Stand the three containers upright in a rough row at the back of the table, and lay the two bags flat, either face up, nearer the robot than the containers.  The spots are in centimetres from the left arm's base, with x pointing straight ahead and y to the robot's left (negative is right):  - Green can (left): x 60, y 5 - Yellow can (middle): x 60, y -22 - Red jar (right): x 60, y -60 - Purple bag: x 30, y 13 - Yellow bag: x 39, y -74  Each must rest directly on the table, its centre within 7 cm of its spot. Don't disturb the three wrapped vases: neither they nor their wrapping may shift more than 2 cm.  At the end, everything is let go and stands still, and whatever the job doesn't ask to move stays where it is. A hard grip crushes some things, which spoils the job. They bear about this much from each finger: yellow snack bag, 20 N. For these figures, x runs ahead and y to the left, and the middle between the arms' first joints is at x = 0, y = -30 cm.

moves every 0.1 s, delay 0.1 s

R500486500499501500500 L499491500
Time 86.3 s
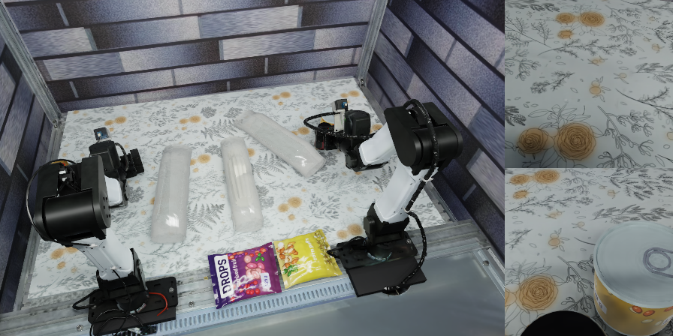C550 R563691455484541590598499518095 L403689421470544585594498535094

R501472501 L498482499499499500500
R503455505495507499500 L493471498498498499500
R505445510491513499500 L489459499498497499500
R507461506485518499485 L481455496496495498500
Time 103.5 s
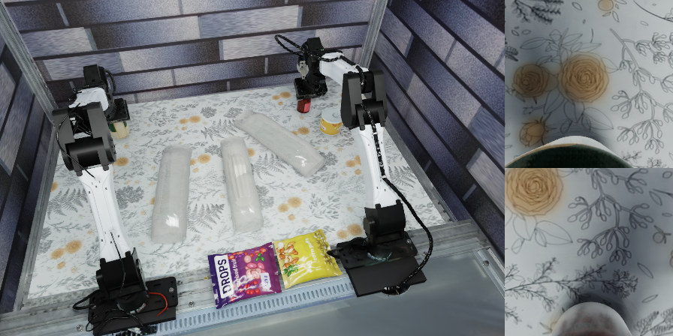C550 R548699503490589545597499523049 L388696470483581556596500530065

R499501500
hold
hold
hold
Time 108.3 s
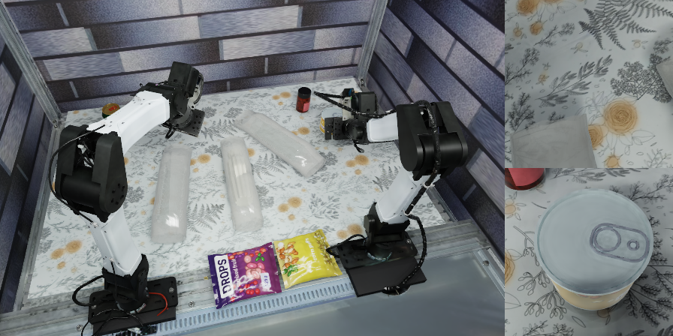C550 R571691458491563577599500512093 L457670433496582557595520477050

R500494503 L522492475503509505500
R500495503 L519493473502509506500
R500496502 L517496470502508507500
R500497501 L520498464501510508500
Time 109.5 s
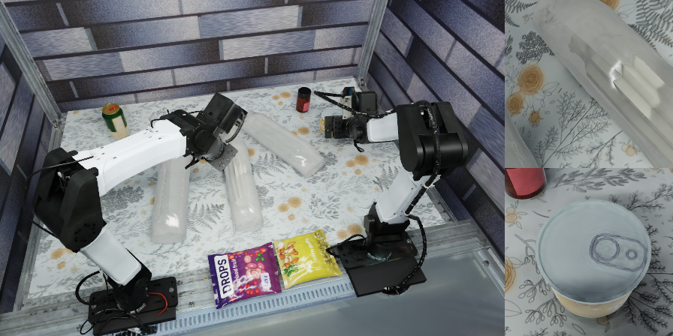C550 R571690458491561578599500512093 L481669405505581559578534447050

L507500467502510507500
L504500468503510507500
L502502466503511508500
L504503459503513509500
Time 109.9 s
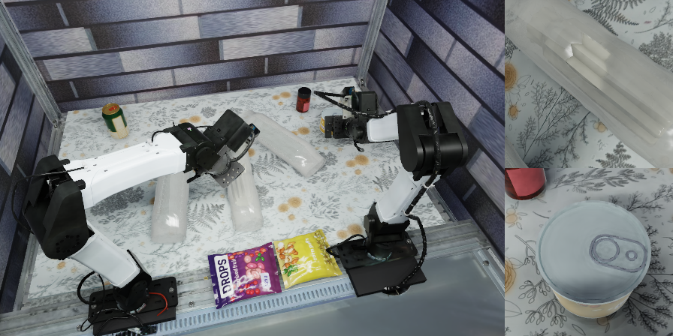C550 R571689458491561579599500512093 L486669394509581558568538437050

L504503457503515509500
L501504457504515510500
L497505462504513509500
L495506462504514510500
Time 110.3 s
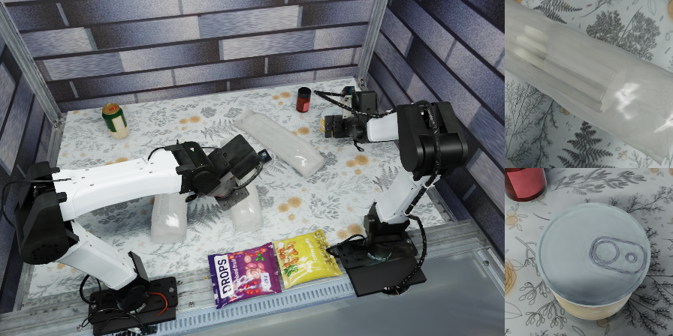C550 R571689458491561579599500512093 L490670379514581557552543426050

L494506462505515510500
L493506466504513509500
L491507466505514509500
L490508465505515510500
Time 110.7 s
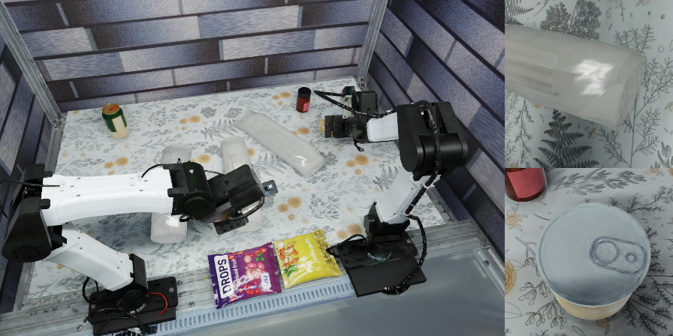C550 R571689458491561579599500512093 L492672366519581556534548419050

L489508471505512508500
L488509471505513509500
L487510470506514509500
L488508476506512507500
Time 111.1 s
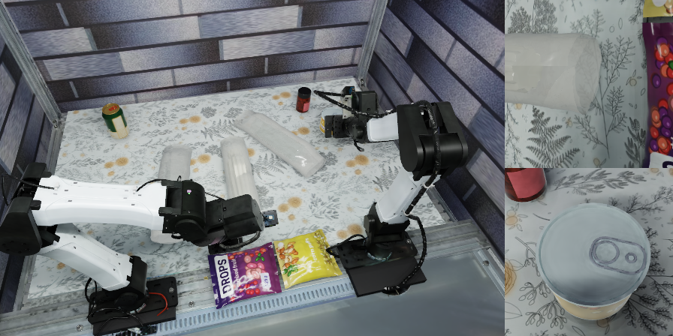C550 R571689459491561579599500512093 L492674354522581554514553416050

L486510474506513507500
L485511474507514508500
L486509480506511506500
L486511479507513507500
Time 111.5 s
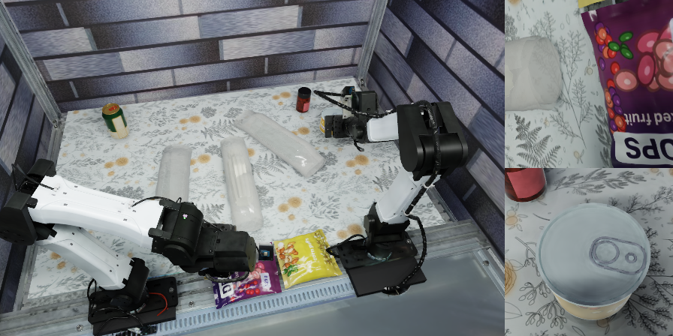C550 R571689459491561579599500512093 L490678343527581552494556417050

L485512477507514507500
L483517470508519508500
L481520469509520509500
L484515485508512506500
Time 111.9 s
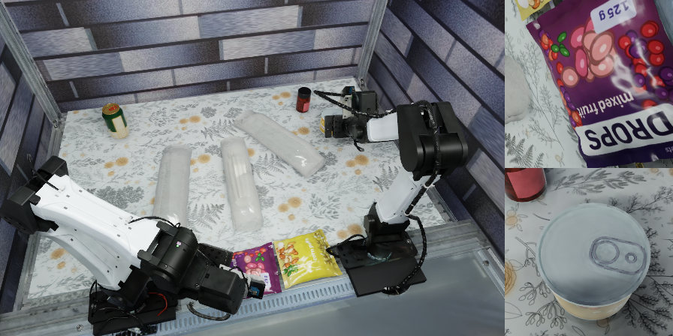C550 R571689459491561579599500512093 L487682331532581550473558423050

L486518491508509505500
L487521494507507504500
L488524492507509504500
L491522492506508503500
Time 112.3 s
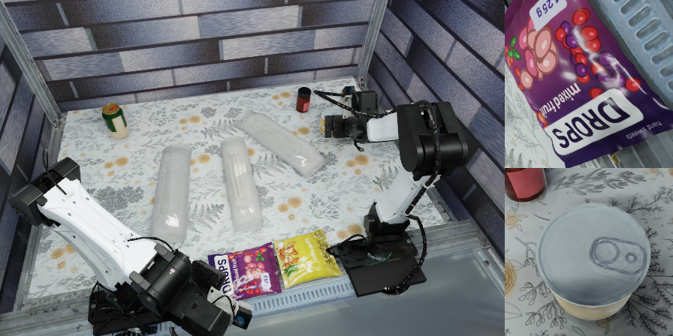C550 R571689459491561579599500512093 L483688325533581549459559431050

L495514496504505500500
L497512500503502499500
L498511502503501499500
L498512503503500499500
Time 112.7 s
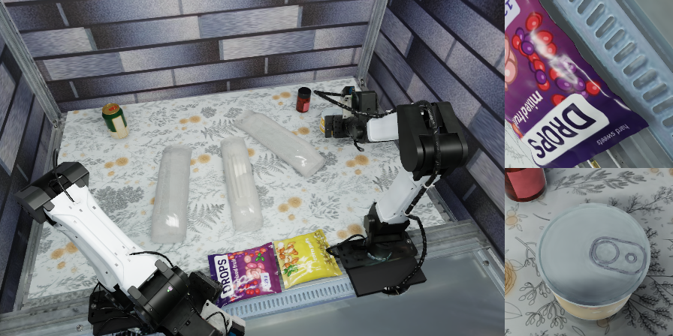C550 R571689459491561579599500512093 L482693323534581548453559435050

L498512503503501499500
L497511503503500499500
L497510504503501499500
L498510504504501499500
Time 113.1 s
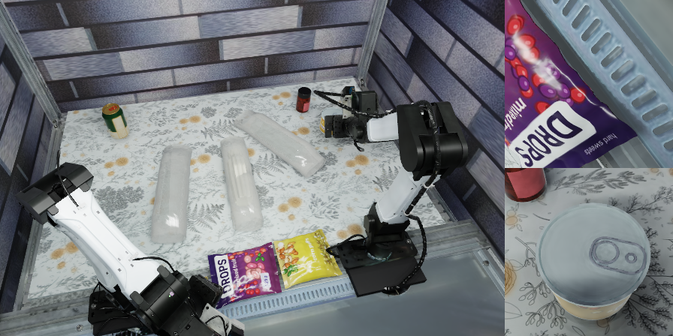C550 R571689459491561579599500512093 L481697322535581548452559435050

L498508504503500499500
L498505504504500499500
L498503505503500499500
L497502506503500499500
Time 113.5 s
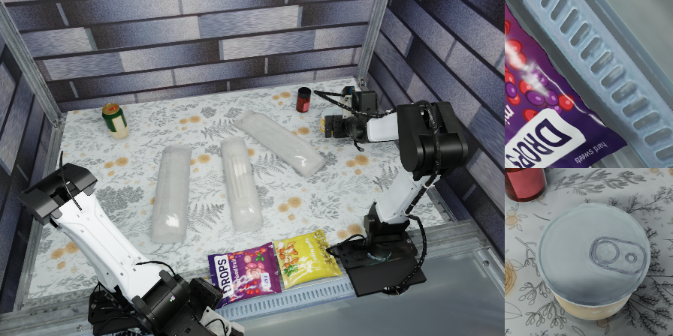C550 R571689459491561579599500512093 L482699321535581548452559436050

L497502507504500500500
L497501507504500500500
L497500506503500500500
L498500504
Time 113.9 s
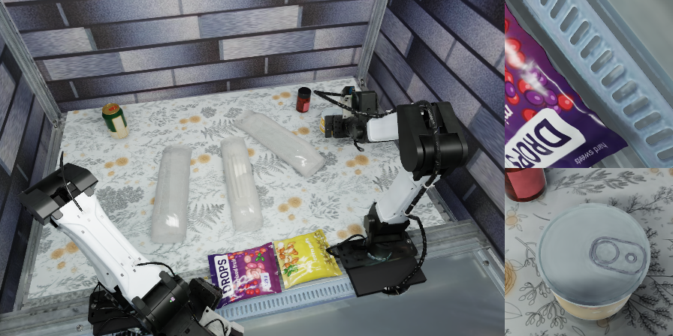C550 R571689459491561579599500512093 L481699322535580549452560436050

L499500502
hold
hold
hold
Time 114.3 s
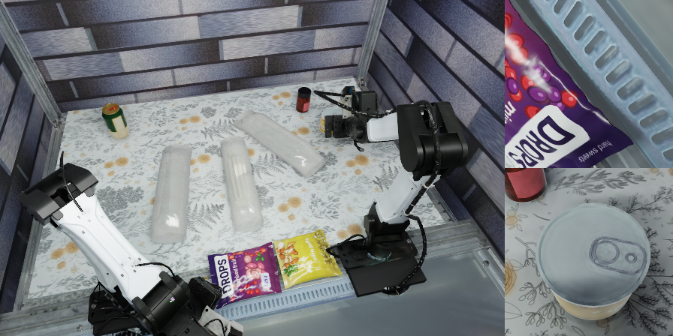C550 R571689459491561579599500512093 L481699323535579550452561437050

R500505508 L501508501501500498500
R500511517 L502517503503500497500
R499519528 L503522504504500496500
R498526535 L505523503505500496500
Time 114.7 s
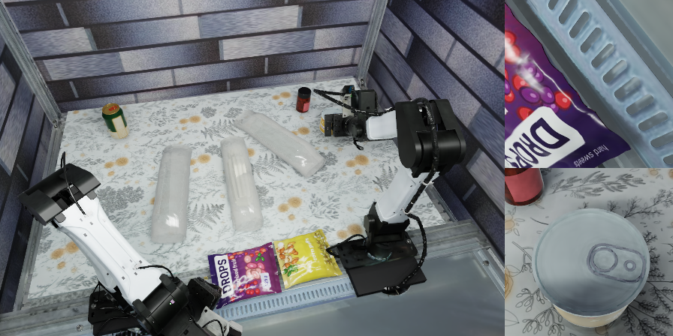C550 R571691461491562578599500511093 L480702324536578552452563439050

R497519527 L507514499502500495500
R496516529503500500500 L508507497500500495500
R496516532504500500500 L507501496499499496500
R496514528504500500500 L505500498
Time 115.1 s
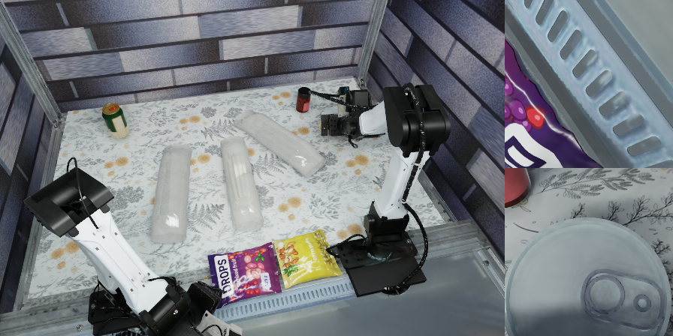C550 R571698470492563577599500511093 L481707325538575554454566441050

R497516522 L502500499
R497513518 L502500499
R497509516
R497507510
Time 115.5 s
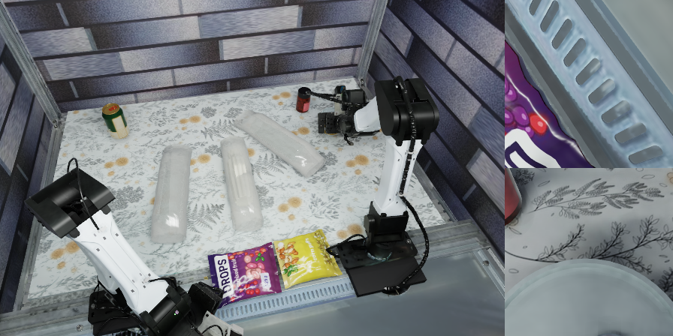C550 R570702477492562578599500511093 L482707325539574554455567441050

R498505503 L502499499
R498505502 L502499499
R498505502 L502499499
R498505501 L501499499
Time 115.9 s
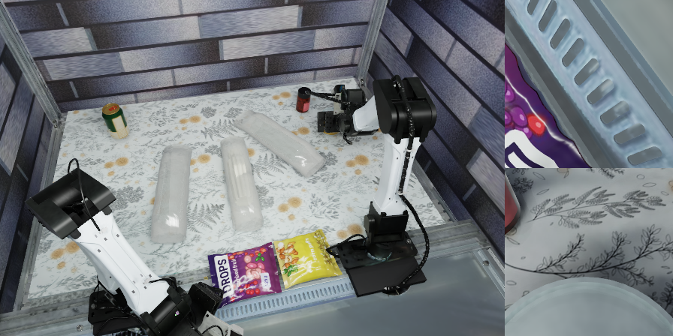C550 R570702478491561579599500511094 L482707325539574555455567441050

R498505501
R499504500
R500502500499500500467
R500501500499500500467
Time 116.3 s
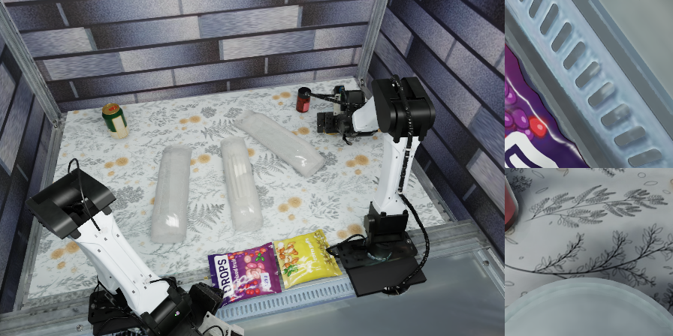C550 R570703478491561579599500511087 L482707324539574554455567441050

R500501500500500500481
R500501499499500500488
R500501499499500500488
R500501499499500500488
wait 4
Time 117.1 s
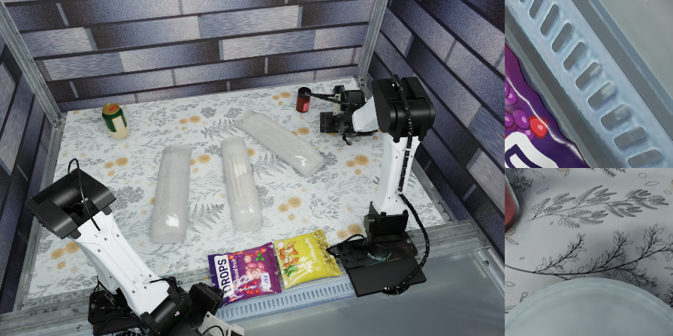C550 R570703478491561579599500511074 L482707324539574554455567441050

R500489499
R500476499
R500462499
R500448499
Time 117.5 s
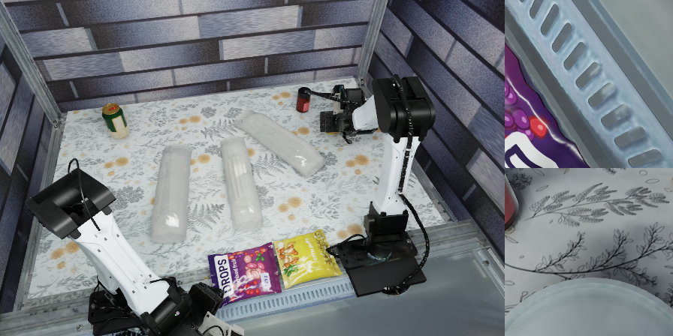C550 R570703478491563577599500511074 L482707324539574554455567441050

R500438503505500501490
R499435505506500501490
R499442503505500501490
R499451501504500500490
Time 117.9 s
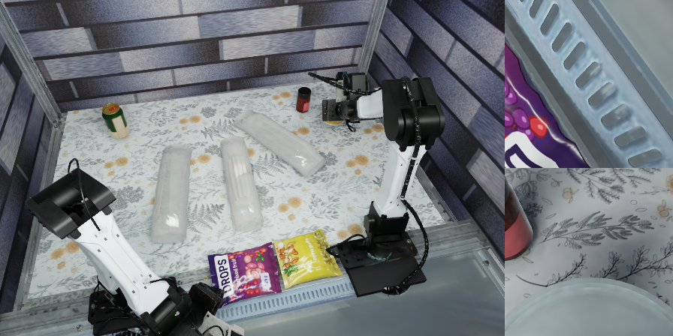C550 R570690478492564577599500511074 L482707324539574554455567441050

R500458499504500500490
R500463499504500501490
R501464501505500501490
R500463503506500501490
